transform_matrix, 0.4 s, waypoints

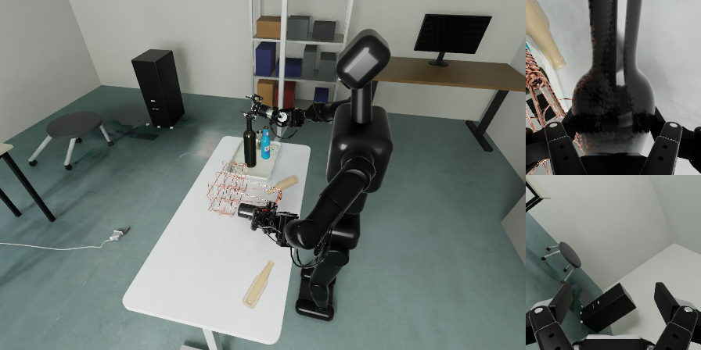R 626 -497 284, 98 -15 13, -19 -54 82, 87. L 326 108 45, 40 -67 -62, -1 67 -74, 71. Camera 101 954 1020, 21 -74 -64, -96 -27 0
right matrix: 0.053 -0.191 0.980 0.626 0.831 -0.536 -0.149 -0.497 0.554 0.822 0.131 0.284; gripper: 0.087
left matrix: -0.918 -0.011 0.397 0.326 -0.300 0.675 -0.674 0.108 -0.260 -0.738 -0.623 0.045; gripper: 0.071

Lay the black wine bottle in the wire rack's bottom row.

left matrix: -0.912 -0.005 0.409 0.406 -0.308 0.668 -0.678 0.105 -0.270 -0.744 -0.611 0.039; gripper: 0.029
